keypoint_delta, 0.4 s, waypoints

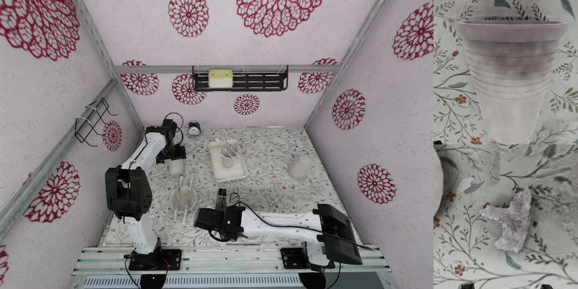R -7 713 195, -20 89 41, 97 23 -3, 49. L -222 675 460, -5 98 19, 97 1 23, 91. Camera 800, 0 77 64, 100 0 0

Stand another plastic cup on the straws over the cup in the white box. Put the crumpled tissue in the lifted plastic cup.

R491536521500497507509498504 L493549531503500499503502498
